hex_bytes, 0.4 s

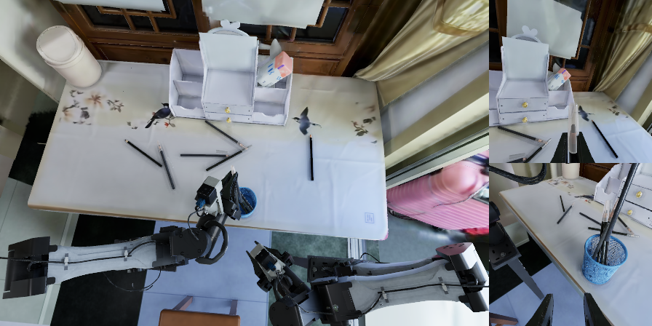R 27 719 -7, -64 42 64, 71 -1 71, 30. L -26 612 160, 40 -1 92, 89 -21 -40, 10. Camera 885, 0 95 30, 100 0 0

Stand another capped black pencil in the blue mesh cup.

800800800800800800AD75988047738087FF7F8F6E
